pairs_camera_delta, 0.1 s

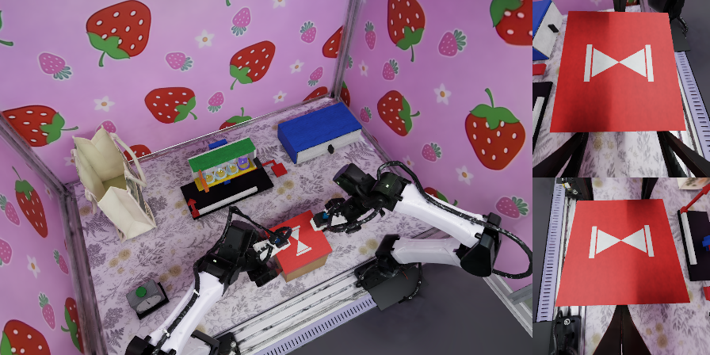R 170 149 1009, -56 58 60, -41 -82 41, 0. L 15 223 990, 61 10 79, 42 81 -42, 89. Camera 1096, -1 -56 -83

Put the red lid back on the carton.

R: position x=-5 y=+10 z=+13 rotation rx=-0.5 ry=-1.6 rz=+0.5 | L: position x=+8 y=-2 z=+11 rotation rx=+2.6 ry=+2.1 rz=-0.7 grip=+1
